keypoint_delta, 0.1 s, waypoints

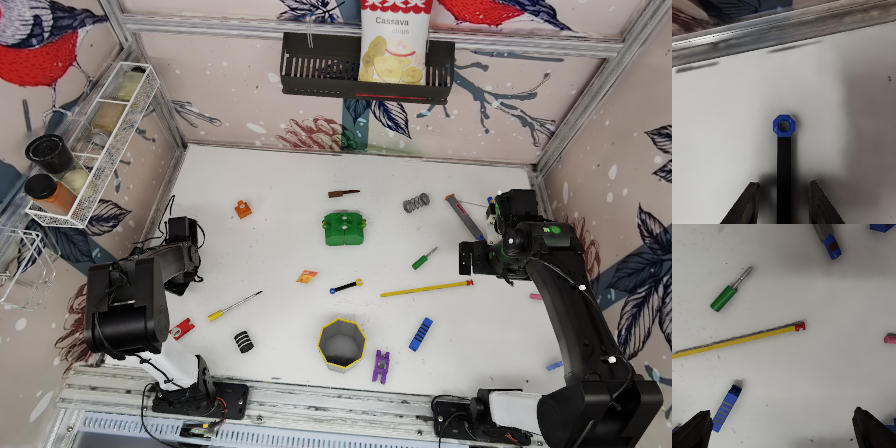R 330 741 353, 2 96 26, 100 0 -8, 89. L -408 920 397, -48 87 14, 27 0 96, 30. Camera 935, 1 85 53, 100 -1 0

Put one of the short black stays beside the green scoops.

R499500499503501503503500501 L500500500492500471508500528
